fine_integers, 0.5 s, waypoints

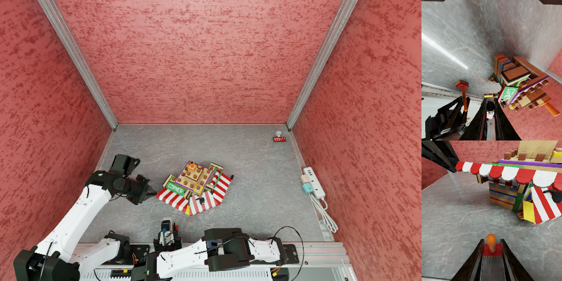R 92 117 72, 92 6 -40, 6 -100 -2, 27. L 202 192 151, 20 -47 -86, 81 -41 42, 11. Camera -122 -36 893, 63 -1 -77, -1 -100 1
9181,11740,7179,-25845,-681,-16979,2733,20161,19207,15147,22683,12780,-841,1135

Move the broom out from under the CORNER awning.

5147,11636,8407,-25615,-452,-16710,2822,20173,19204,15135,22681,12779,-842,0
